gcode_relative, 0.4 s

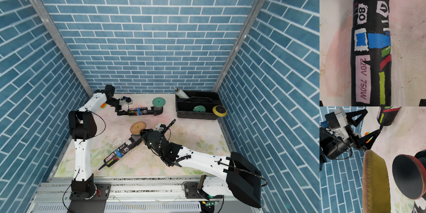R 261 32 191, 70 61 -37, -26 -26 -93, 17. L 514 177 88, 16 -62 -76, -99 -8 -15, 92. Camera -55 -56 798, 64 -2 -77, -1 -100 1

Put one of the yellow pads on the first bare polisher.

T1 G91 G1 X-0.6 Y2.2 Z0.0 A0.3 B0.2 C0.3 S12.8
T2 G91 G1 X0.0 Y0.0 Z0.0 A0.0 B0.0 C0.0 S92.8
